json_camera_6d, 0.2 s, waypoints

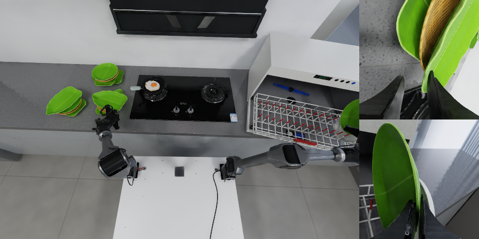R 864 35 675, 74 -45 50, 67 44 -60, 4. L -399 -39 938, -9 -37 92, -24 -89 -38, 26. Camera 865, 1 -48 -88
{"right": {"position": [0.864, 0.035, 0.675], "rotation": [-0.057, -0.779, -0.625, 0.668, 0.435, -0.603], "gripper": 0.004}, "left": {"position": [-0.399, -0.039, 0.938], "rotation": [-0.966, 0.257, 0.009, -0.241, -0.892, -0.382], "gripper": 0.026}}

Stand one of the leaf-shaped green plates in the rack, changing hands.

{"right": {"position": [0.868, 0.048, 0.706], "rotation": [-0.055, -0.771, -0.635, 0.643, 0.459, -0.613], "gripper": 0.000}, "left": {"position": [-0.404, -0.056, 0.953], "rotation": [-0.970, 0.242, -0.005, -0.219, -0.886, -0.409], "gripper": 0.026}}
